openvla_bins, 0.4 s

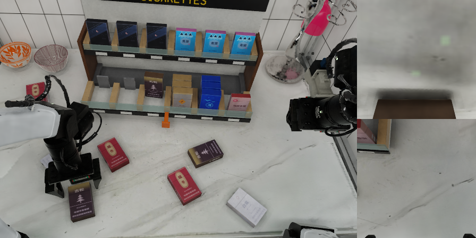R 292 -1 669, -5 11 99, 100 0 5, 68. L -256 181 746, 3 76 65, 95 -22 21, 83. Camera 742, 5 -59 -80

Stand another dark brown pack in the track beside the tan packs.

128 128 128 128 128 128 189 128 128 128 128 129 127 120
